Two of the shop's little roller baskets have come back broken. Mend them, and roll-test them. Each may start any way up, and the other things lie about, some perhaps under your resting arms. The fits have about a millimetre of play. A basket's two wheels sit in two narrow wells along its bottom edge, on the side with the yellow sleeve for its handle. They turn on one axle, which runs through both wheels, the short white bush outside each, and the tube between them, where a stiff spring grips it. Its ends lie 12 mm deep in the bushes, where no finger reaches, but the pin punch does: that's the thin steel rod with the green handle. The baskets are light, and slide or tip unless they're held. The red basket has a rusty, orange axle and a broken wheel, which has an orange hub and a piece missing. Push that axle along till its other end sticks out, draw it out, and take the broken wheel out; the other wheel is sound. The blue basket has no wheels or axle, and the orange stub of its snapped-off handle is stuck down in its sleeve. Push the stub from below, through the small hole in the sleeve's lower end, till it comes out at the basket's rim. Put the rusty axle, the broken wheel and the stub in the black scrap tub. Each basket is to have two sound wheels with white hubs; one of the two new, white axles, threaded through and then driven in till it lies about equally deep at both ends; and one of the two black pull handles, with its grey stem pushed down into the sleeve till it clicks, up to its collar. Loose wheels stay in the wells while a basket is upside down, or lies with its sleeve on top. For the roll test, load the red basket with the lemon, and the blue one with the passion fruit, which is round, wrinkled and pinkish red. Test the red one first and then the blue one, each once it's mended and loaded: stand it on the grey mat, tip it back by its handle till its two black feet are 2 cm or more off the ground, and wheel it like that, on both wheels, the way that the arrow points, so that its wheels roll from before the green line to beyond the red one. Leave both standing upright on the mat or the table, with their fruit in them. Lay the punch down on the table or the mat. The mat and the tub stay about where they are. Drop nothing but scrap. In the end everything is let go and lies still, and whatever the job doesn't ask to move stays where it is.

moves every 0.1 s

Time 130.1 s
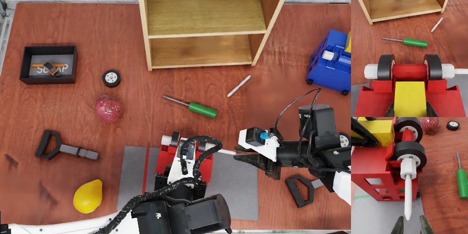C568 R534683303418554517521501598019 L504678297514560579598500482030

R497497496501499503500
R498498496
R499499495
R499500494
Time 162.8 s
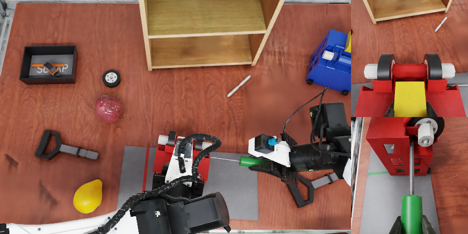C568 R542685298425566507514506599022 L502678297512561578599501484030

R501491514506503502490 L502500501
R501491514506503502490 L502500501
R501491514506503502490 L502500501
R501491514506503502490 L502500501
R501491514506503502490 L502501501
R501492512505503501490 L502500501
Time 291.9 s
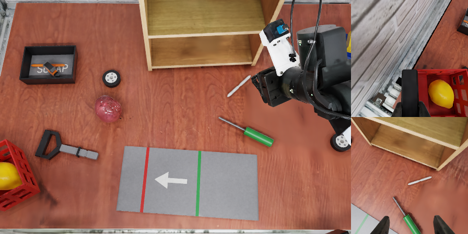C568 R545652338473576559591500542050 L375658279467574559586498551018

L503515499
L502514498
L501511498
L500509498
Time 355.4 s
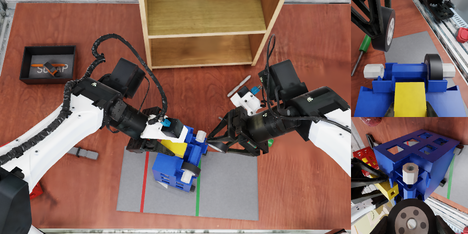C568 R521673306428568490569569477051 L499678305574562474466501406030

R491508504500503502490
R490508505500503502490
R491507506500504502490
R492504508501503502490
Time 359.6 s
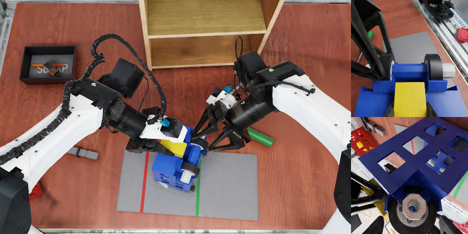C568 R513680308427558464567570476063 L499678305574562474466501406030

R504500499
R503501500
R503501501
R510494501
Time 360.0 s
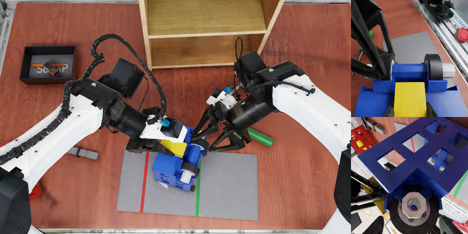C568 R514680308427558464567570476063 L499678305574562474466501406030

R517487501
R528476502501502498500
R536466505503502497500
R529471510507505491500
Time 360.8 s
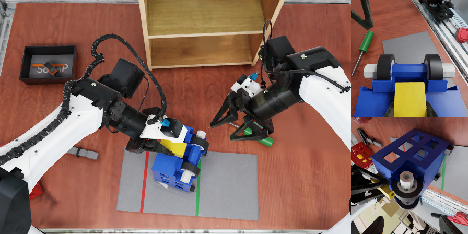C568 R525672313433571476574561473056 L499678305574562474466501406030

R508509530514516477471
R509509533515517477485
R509509534516517477500
R509509536517518477500
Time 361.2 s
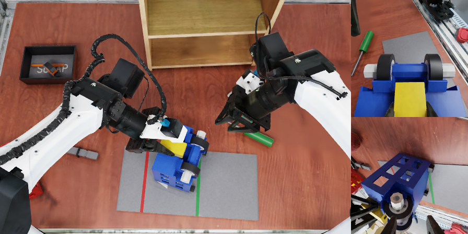C568 R526676319448585489582547468034 L499678305574562474466501406030

R509509537517518478500
R510508538518519478500
R511509539518519478500
R511510539518519478500
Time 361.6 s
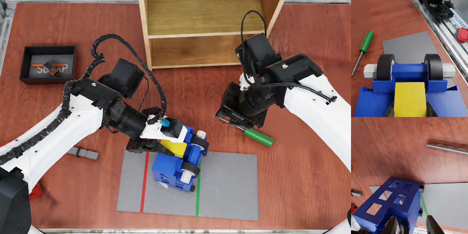C568 R528680325465594505586534463034 L499678305574562474466501406030

R510513540518519478500
R510516541518519478500
R510518542518520478500
R511518543519520478500
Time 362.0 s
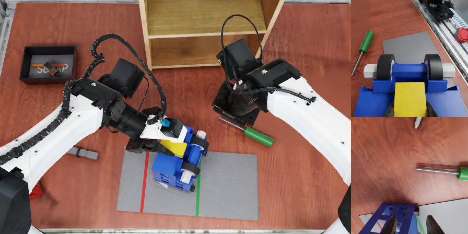C568 R529686331486597517587520455034 L499678305574562474466501406030

R511516543520520478500
R511515543520520478500
R511515542521520478500
R511516542521520478500
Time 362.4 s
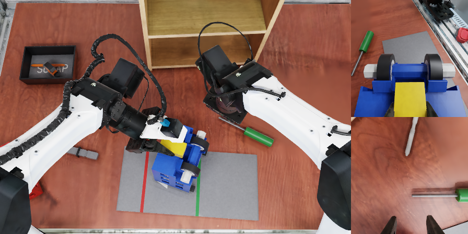C568 R531694338509596528584508446034 L499678305574562474466501406030

R512515539521519478500
R511508533518515483500
R511505529518514485500
R510502527517512486500
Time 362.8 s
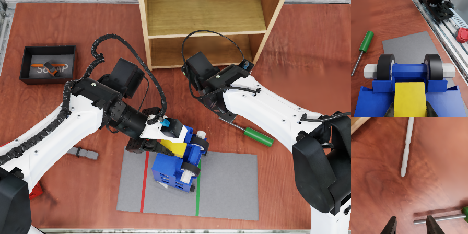C568 R533700343526590534578501438034 L499678305574562474466501406030

R508503526516511487500
R506505523515510488500
R507502519513509489500
R506500518513508490500
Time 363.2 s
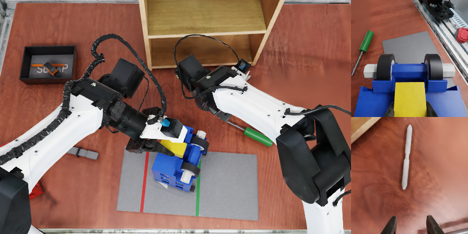C568 R534704347535586537574498433034 L499678305574562474466501406030

R506498518513507490500
R506500516512507490500
R506501516511507490500
R506500514511506491500
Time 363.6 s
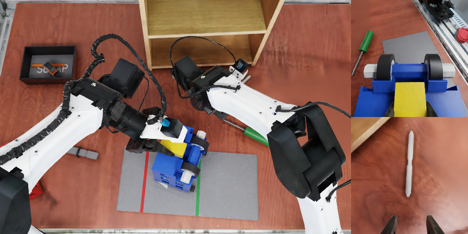C568 R534705349539583539572498431034 L499678305574562474466501406030

R506498512510505492500
R506495510509504493500
R505495510509504494500
R504495509508504494500
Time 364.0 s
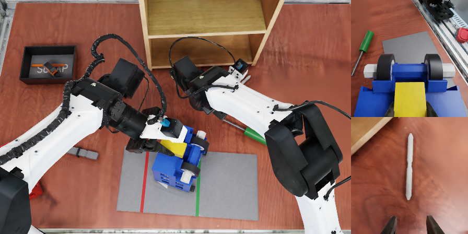C568 R534706350542582540571499429034 L499678305574562474466501406030

R504495509508503494500
R504496508507502494500
R505495506506502495500
R504496505504501496500
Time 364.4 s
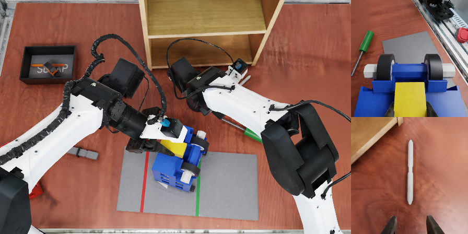C568 R535705351546578543569499428034 L499678305574562474466501406030

R503497504503501498500
R501498502
hold
hold
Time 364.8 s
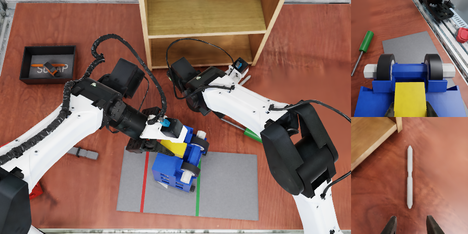C568 R535705352548576544569499427034 L499678305574562474466501406030

hold
R502505503
R505509505
R508512507
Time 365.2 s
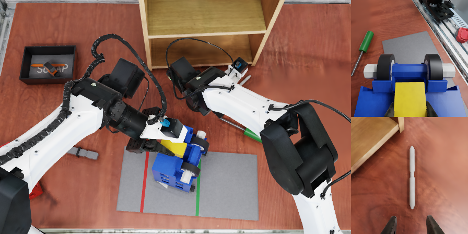C568 R535705353547576545569501427034 L499678305574562474466501406030

R510514507
R512514506
R511513503497500499500
R511513501497500499500
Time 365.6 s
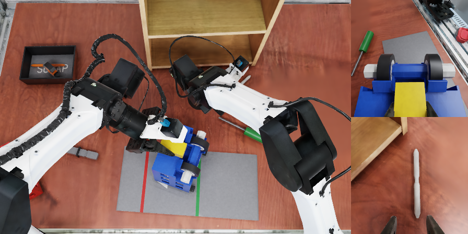C568 R536707355546576546568502427034 L499678305574562474466501406030

R510513500496500498500
R511514501496500498500
R512515501496500498500
R511511501497500499500
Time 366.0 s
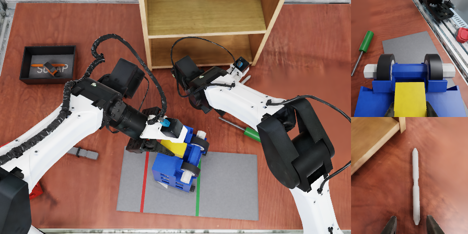C568 R537709356547576545568501427034 L499678305574562474466501406030

R509507501
R507506499
R507506498497499499500
R507506497497499499500
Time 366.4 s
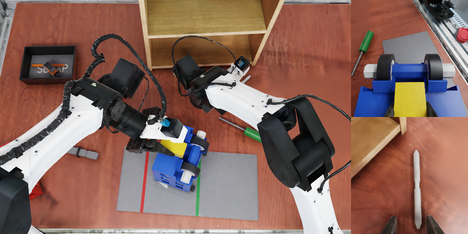C568 R537710357547576545568501427034 L499678305574562474466501406030

R507506497497499499500
R506506497
R504503498
R501502499
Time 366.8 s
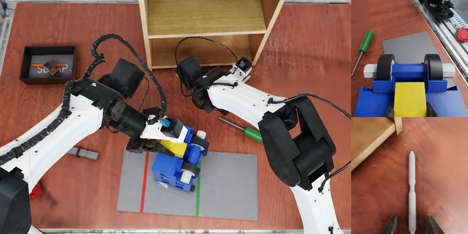C568 R539711356548576544568499427034 L499678305574562474466501406030

hold
hold
hold
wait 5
R499500499500500501465
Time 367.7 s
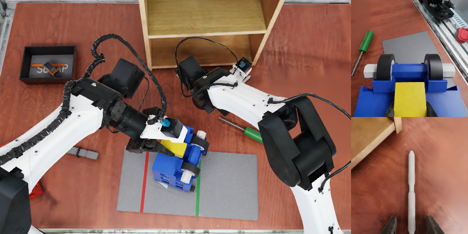C568 R539711357548576544569499427023 L499678305574562474466501406030

R499500499500500501465
R500499498499500500487
R500499498499500500493
R500499498499500500493
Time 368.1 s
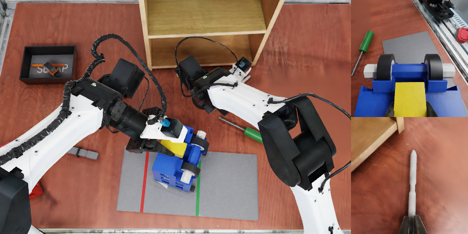C568 R539711357547576545569500427007 L499678305574562474466501406030

R500499498499500500493
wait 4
R500486498
R501473497499498500493
R501470493501490500493
R501467492504483502493
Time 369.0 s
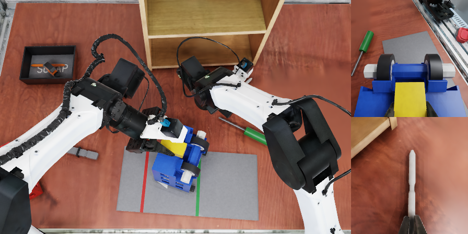C568 R540710354547578541570495429007 L499678305574562474466501406030

R501469491506478502493 L499485499
R498472497508475502493 L499470499
R492478508510480503493 L499467499
R492480508510479503493 L501464496499494498490
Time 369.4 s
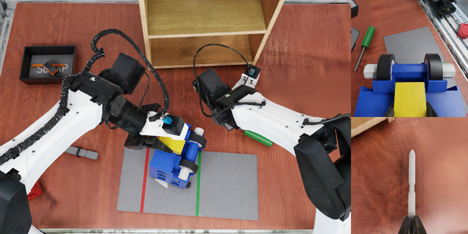C568 R544705344536580548585493447007 L497676307570567476467501406030

R492479507510477503493 L503464492498488494490
R495477501510474503493 L504465489498480492490
R495473502511472504493 L506463488500476490490
R493471504512471504493 L510464492502474489490
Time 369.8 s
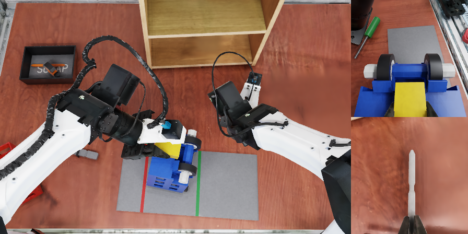C568 R546703337522581554595494470007 L495675303570570488485498401030

R492472504512471504493 L512466498503473488490
R491473503511471504493 L513468502503472487490
R491473502511471504493 L513467504504471487490
R492472501511470504493 L514465506505470487490
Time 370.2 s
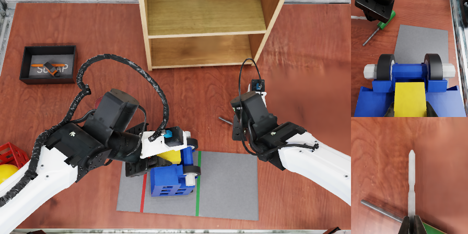C568 R547700331504582557600497497007 L495676299569572507511498401030

R492472500511470504493 L514463508506470487490
R492472499511470504493 L513463509507469486490
R491473498511469503493 L512463510507469486490
R492474497511469503493 L512463511508468485490
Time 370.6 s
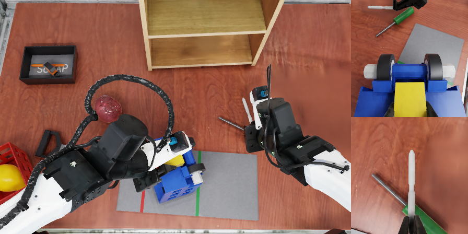C568 R549697326486581557597500524007 L497676297563573526537502407030

R493475496511469503493 L512463512508468485490
R494477493510469502493 L511464512508467485490
R495478490509468502493 L510464513508466485490
R495480488508468502493 L509465513508466485490
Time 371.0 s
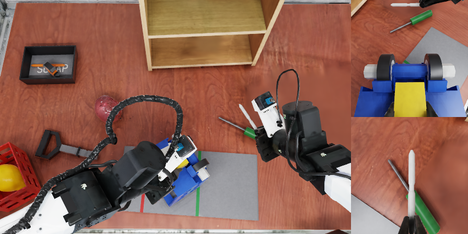C568 R550692320470579553587501549007 L498675295553573544559506419030

R495480487508468501493 L508466514508465485490
R495482485507467501493 L509467514507465485490
R495482484507467501493 L509467514507464485490
R496480485508467502493 L507468514506464486490
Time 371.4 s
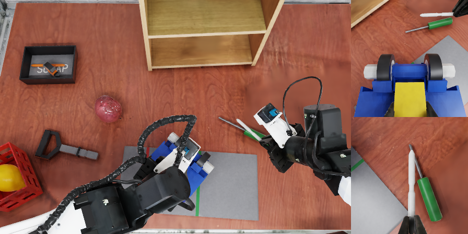C568 R552692312456580540571504570007 L501675294538571559578510438030

R496476487509466502493 L505469513506464486490
R496472489510466503493 L503470513506463486490
R496473488510466503493 L502471512507463486490
R497478485509466503493 L500478511507468486490
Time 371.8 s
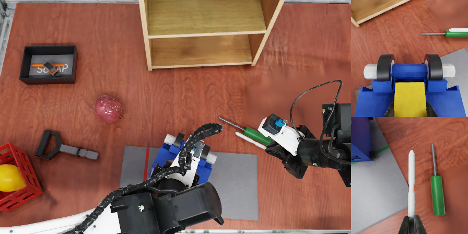C568 R554687306445579528548502588007 L503675295520570569592510463030

R498483482506466503493 L498484511507472487490
R498485484505471503493 L496492510507479488490
R497486488505476503493 L496497509507485490490
R496488493506482503493 L496498508506491492490
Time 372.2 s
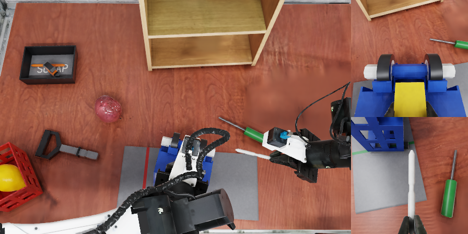C568 R554684300439578513524502597007 L503677296512567574598505479030

R491490501505488503493 L497500507506494494490
R488491507505493503493 L497500506504495495490
R486492511505496503493 L496500505504496496490
R485492512505498503493 L496501504503496497490
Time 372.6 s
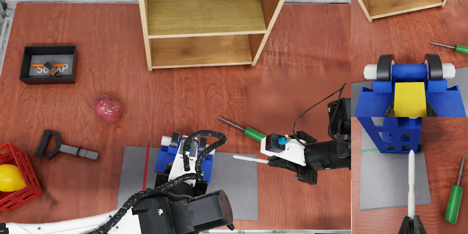C568 R552684298438578509517502599007 L504677296513564576598502481030

R486492514505499503493 L496502503502497498490
R486492515505500503493 L496503503502497499490
R486492514504500503493 L495504502
R488492514504501503493 L495504502
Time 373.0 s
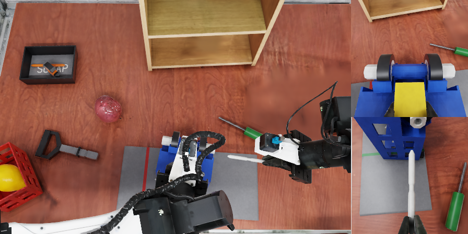C568 R549684298438578509516502599007 L504678297513563577598501482030

R492493513504501502493 L494503502
R494493513504501502493 L494503502
R495493512505500502493 L494503501
R495493512505500502493 L494503501
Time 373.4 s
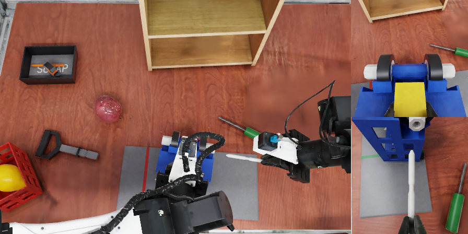C568 R549684299437577509517502599007 L504678297513562577598501483030

R495493512505500502493 L494503501
R496494511504500502493 L495502501
R497494509503500502493 L496502500
R498496506 L496502499
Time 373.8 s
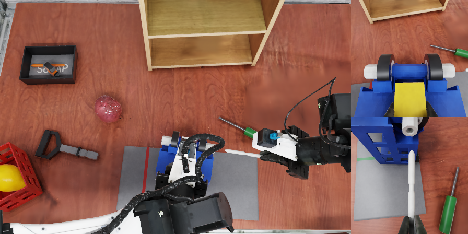C568 R548682301437576512517498598007 L504678297513562578599501483030

R498498502 L496502499
L496502499
L497502499
L497502499
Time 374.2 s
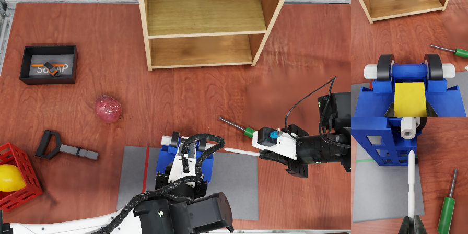C568 R548682302436576512517498599007 L504678297513562578599501483030

L497502499
L497502499
L497502499
L498502499
L498502499
L499502499
L499502499
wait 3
R497499500
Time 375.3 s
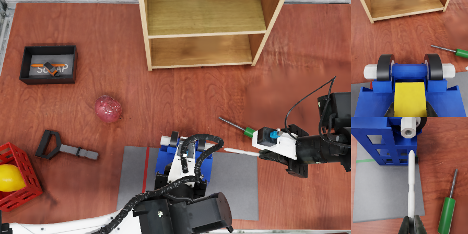C568 R548682302436576512517499599007 L503678297513561578599501484030

R494497500
R494497500500501499493
R495498502
R495498503
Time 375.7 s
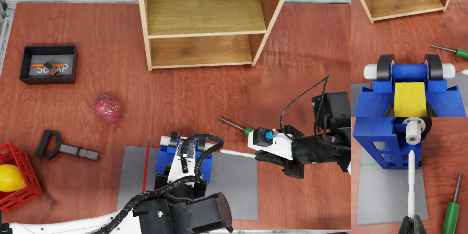C568 R545681301435576510516501599007 L503678297513562578599501484030

R496498504
R496498505502501499493
R496498505503501499493
R497499505503501498493
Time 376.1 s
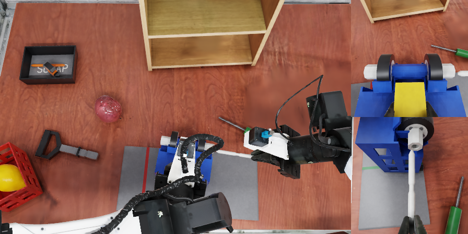C568 R542681300435575509516502599007 L503678297513562578599501484030

R499500505503501498493
R502500505503501498493
R503500505503502498493
R503500505503502498493
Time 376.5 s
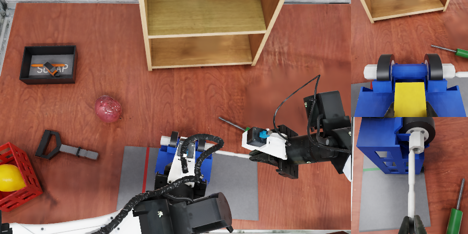C568 R542681300434575509516502599007 L503678297513562578599501484030

R503500505503501498493
R503500504503501498493
R503500503503501498493
R502500502
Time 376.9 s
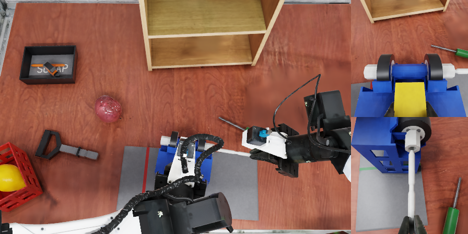C568 R542681302436576511516500599007 L503678297513562578599501484030

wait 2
R500502499
R500502498
R500502498
R500502498
R500502498
R500502498
R500502498
R500502498
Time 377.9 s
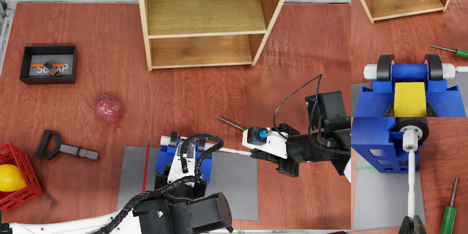C568 R543681302436576512517498599007 L503678297513562578599501484030

R499502498498500500493
hold
R499501500
R498501500
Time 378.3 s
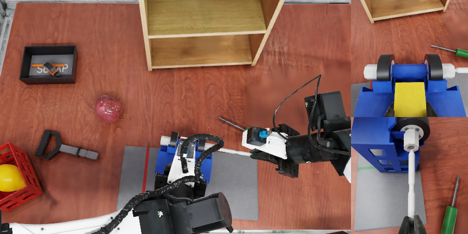C568 R542681302436576512517499599007 L503678297513562578599501484030

R496501500
R495501503499501500493
R496500506500503500493
R492501507
